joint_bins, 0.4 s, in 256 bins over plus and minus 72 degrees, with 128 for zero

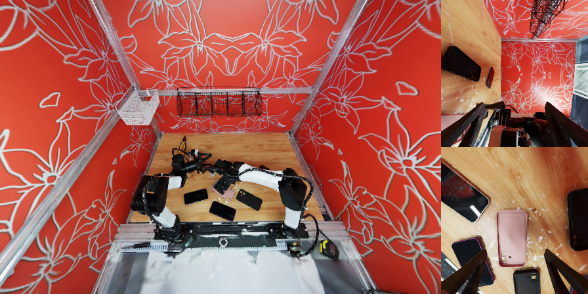R joints 57 108 82 -47 1 1, 236 42 77, 18 23 -96, 81 -58 2, 94. L joints -5 92 32 54 62 -86, 337 117 183, 37 -93 -4, 2 -3 100, 94. Camera -142 51 867, 65 0 -76, -1 -100 -1

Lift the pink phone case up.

128 127 123 133 128 128 255 128 128 127 129 127 128 255
